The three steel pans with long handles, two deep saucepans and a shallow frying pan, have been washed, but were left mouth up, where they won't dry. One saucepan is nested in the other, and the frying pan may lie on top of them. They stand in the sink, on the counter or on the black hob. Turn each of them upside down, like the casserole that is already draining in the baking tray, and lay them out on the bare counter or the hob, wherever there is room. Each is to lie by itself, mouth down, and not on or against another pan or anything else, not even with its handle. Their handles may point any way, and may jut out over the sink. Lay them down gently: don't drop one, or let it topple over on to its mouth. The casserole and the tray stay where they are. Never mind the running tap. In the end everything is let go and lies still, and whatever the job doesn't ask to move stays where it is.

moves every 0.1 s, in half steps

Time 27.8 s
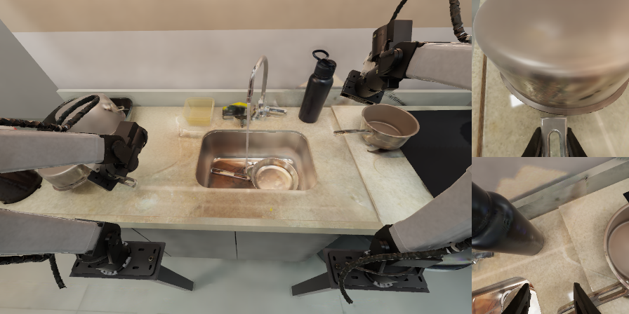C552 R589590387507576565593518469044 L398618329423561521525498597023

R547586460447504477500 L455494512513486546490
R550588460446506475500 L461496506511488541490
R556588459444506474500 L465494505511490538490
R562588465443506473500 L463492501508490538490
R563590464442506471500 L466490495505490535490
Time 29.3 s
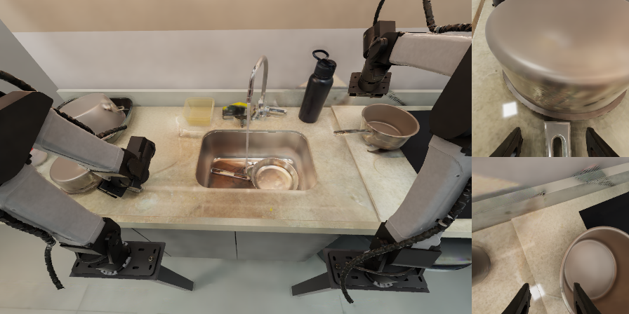C552 R606597396535581547591482464044 L395628331418552522522494597061

R509568439460502498500 L494504480485500504500
R505552446467502499500 L501480487490500502500
R501534453475502500500 L510456493494500500500
R499530458477502500500 L515428496
R498528459477500500500 L518410495
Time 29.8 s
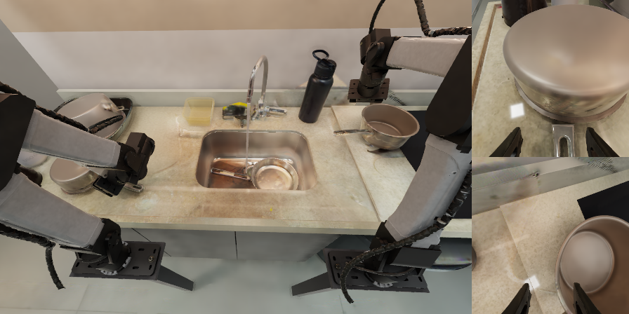C552 R608601393537584540591478464044 L395622330417552520522497598061

R498526465479500502500 L517424488
R498524470484500502500 L510432481492500500500
R498518479487500502500 L505442480490500502500
R498508487493500502500 L503444483492500500500
L504452490
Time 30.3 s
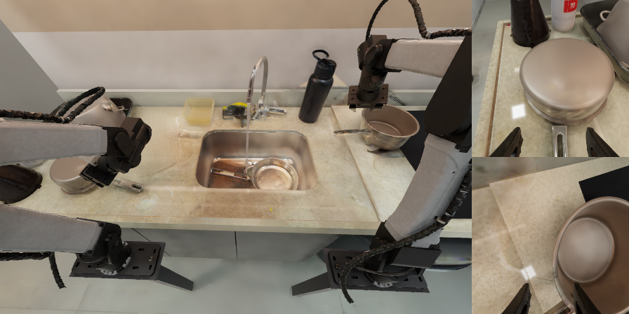C552 R607605388536588532591475466044 L397609329416551519521499598061

R500496503 L504460490
R500494506 L504466493
R500494506 L506468494
R499494507 L506470497
R499494507 L506474500
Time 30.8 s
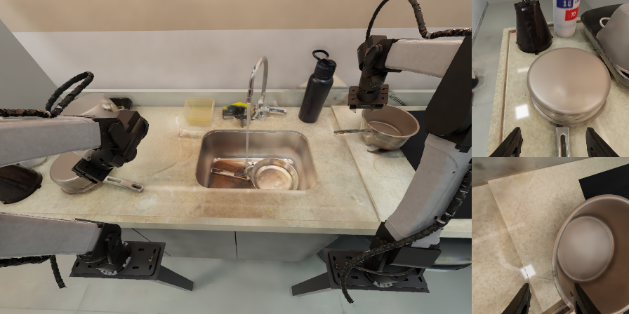C552 R607605388536588531591475467044 L397603328416552517521502598061

R499494507 L506474500
R500494506 L506474500
R500494506 L506476500
R500494506 L506482500506502497500
R500496506 L506488503
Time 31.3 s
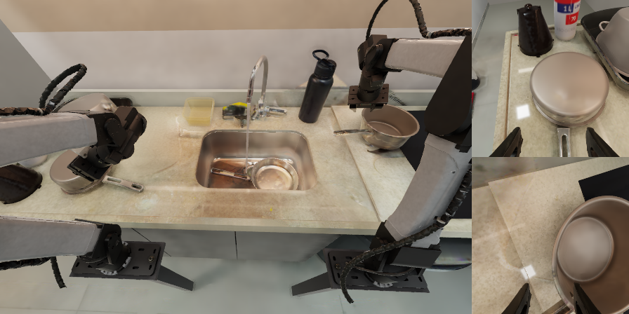C552 R607605388536588532591475466044 L397600328416552517521502598061

R499496504 L506490503506502497500
L507492504
L507492504
L504494504
L503496503
